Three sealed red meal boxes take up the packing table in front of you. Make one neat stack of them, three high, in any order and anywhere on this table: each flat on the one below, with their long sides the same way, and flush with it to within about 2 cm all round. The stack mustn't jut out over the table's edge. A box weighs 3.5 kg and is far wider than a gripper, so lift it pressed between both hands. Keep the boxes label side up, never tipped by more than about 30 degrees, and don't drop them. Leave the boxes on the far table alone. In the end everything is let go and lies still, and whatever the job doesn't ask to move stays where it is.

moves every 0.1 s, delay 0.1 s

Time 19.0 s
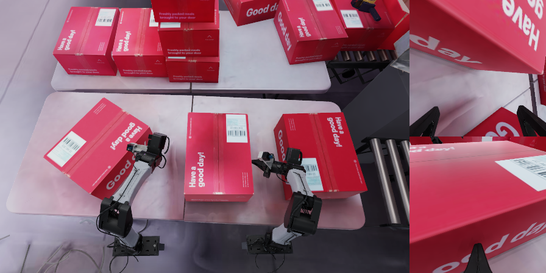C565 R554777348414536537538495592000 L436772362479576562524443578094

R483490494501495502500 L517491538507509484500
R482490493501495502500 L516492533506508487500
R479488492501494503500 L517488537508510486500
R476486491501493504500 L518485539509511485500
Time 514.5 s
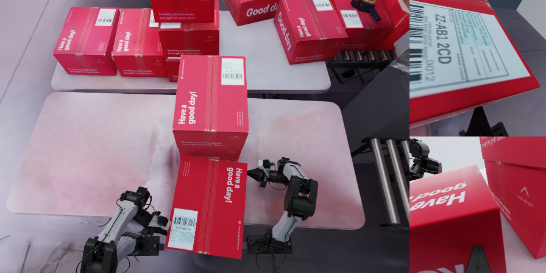C565 R547780335403513519521518596000 L458779268567554449458470414000

R479497496496492502500 L498499493501504502500
R479496496496492502500 L498500493501504502500
R479496495497493502500 L498500493502504502500
R479496495497493502500 L498500493502504502500
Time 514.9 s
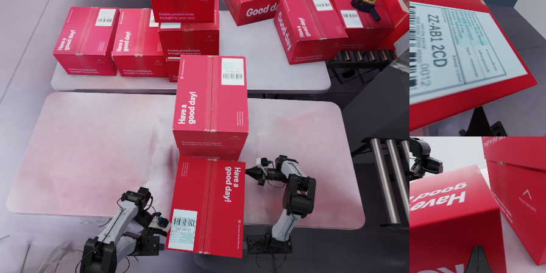C565 R545780337402514516518518597000 L459779266565555447456470415000

R479496495497493502500 L498500494502505502500
R478496496496493503500 L498500494501504502500
R478496496496493503500 L498500494501504502500
R478496496496493503500 L498500494501504502500
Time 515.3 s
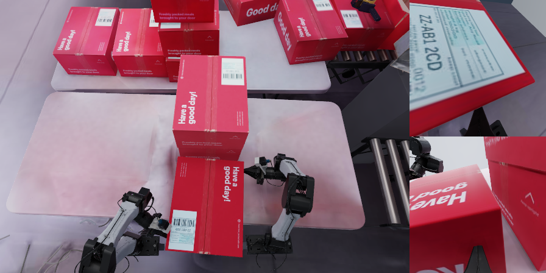C565 R543780337402514514516517597000 L459779265563556446453471417000

R478496496496493503500 L498500494502504502500
R479496496496493503500 L498500495502505502500
R479496496496493502500 L498500495502504502500
R478496496496493502500 L498500495502504502500
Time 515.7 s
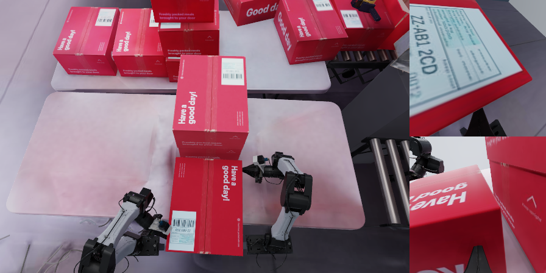C565 R542780339401513511513518597000 L459779264561556444451471418000

R478496495497493502500 L498500495502504502500
R478496496497493502500 L498500495502504502500
R479496495497494503500 L498500496502503502500
R481496494497494503500 L498500498502502502500
